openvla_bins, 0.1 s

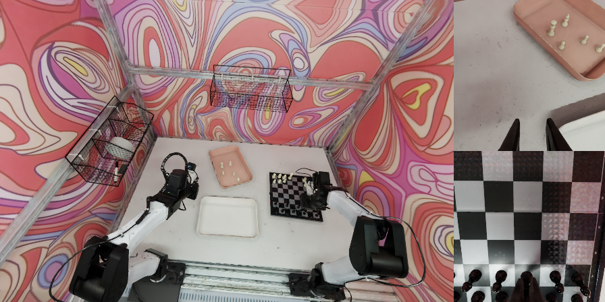R 380 259 883, 1 42 91, 99 11 -6, 7. L -152 153 852, 22 -11 97, 95 25 -19, 22. Camera 882, 3 -65 -76

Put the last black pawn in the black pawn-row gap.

128 128 128 128 128 128 9 128 128 128 128 128 128 64
